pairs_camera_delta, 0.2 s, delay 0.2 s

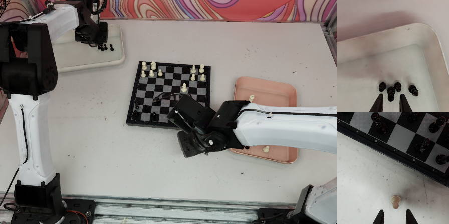R 65 82 723, -15 20 97, 94 -29 21, 24. L -241 -254 933, 5 2 100, 100 5 -5, 17. Camera 708, -1 -53 -85

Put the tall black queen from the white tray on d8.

R: position x=+0 y=+11 z=+20 rotation rx=-1.5 ry=+1.9 rz=-1.1 grip=-1 | L: position x=-1 y=+6 z=+9 rotation rx=-1.0 ry=+0.1 rz=+0.0 grip=-1
